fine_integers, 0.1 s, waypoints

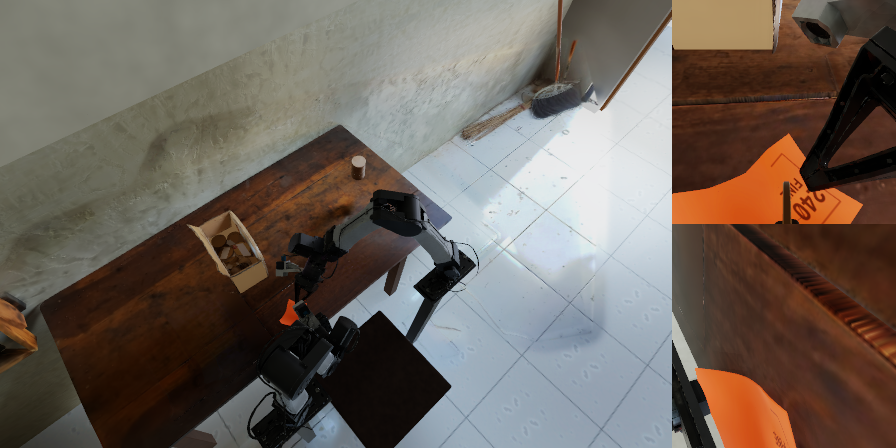R 237 106 12, -25 77 -59, 20 -55 -81, 0. L 194 130 27, 92 -7 -39, -7 -100 1, 2. Camera -175 300 1147, 41 -35 -84, -65 -76 0
23717,10631,1180,-21691,-3728,1640,0,19404,13041,2656,25798,-853,17108,158

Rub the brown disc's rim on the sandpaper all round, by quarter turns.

23471,10067,27,-22161,-3549,1749,0,19628,13602,2626,26043,-1152,17163,0
